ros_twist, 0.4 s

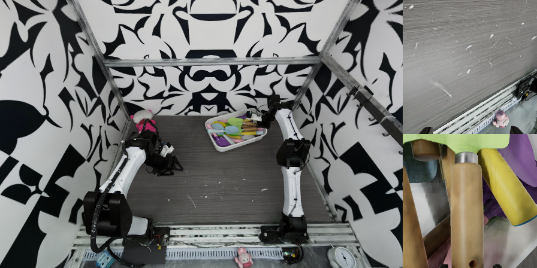R 586 -295 99, 39 19 -90, 90 -26 34, 35. L 236 177 173, -1 -64 -77, 0 -77 64, 60. Camera -120 64 884, 63 -1 -78, -1 -100 0

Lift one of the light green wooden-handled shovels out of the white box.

right_twist: {linear: {x: 0.010, y: 0.004, z: -0.024}, angular: {x: 0.00, y: -0.01, z: -0.01}}
right_gripper: {position: 0.036}
left_twist: {linear: {x: 0.000, y: 0.000, z: 0.000}, angular: {x: 0.00, y: 0.00, z: 0.00}}
left_gripper: {position: 0.060}
